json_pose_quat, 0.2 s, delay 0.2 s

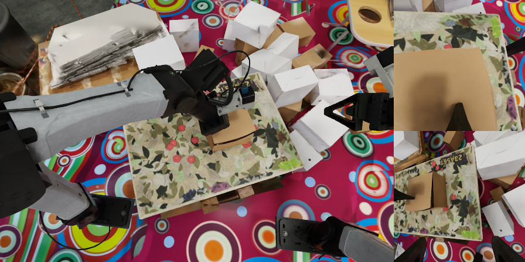R 275 -276 217, 35 48 -80, 30 -87 -39, 80. L 262 -36 107, 3 -57 -82, -94 -29 17, 0. Camera 52 12 613, 34 5 -94, 11 -99 -2
{"right": {"position": [0.275, -0.276, 0.217], "rotation": [0.230, -0.943, -0.108, -0.214], "gripper": 0.080}, "left": {"position": [0.262, -0.036, 0.107], "rotation": [0.238, 0.780, -0.548, 0.185], "gripper": 0.000}}

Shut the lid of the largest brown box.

{"right": {"rotation": [0.231, -0.943, -0.108, -0.215]}, "left": {"position": [0.255, -0.033, 0.093], "rotation": [0.231, 0.785, -0.544, 0.186]}}
